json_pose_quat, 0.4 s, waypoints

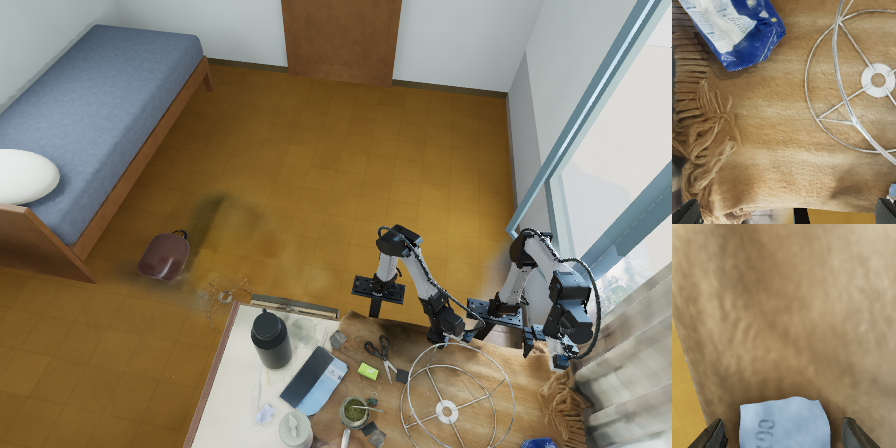R 159 39 18, 10 35 -93, 96 -28 0, 64. L 270 275 305, 47 0 -88, 0 -100 -1, 93. Camera 787 -227 1500, -58 -13 -81, -22 97 0
{"right": {"position": [0.159, 0.039, 0.018], "rotation": [0.112, -0.788, -0.588, -0.146], "gripper": 0.064}, "left": {"position": [0.270, 0.275, 0.305], "rotation": [0.002, -0.970, 0.002, -0.244], "gripper": 0.093}}

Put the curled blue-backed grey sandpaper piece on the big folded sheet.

{"right": {"position": [0.158, 0.034, 0.014], "rotation": [0.106, -0.790, -0.589, -0.133], "gripper": 0.057}}
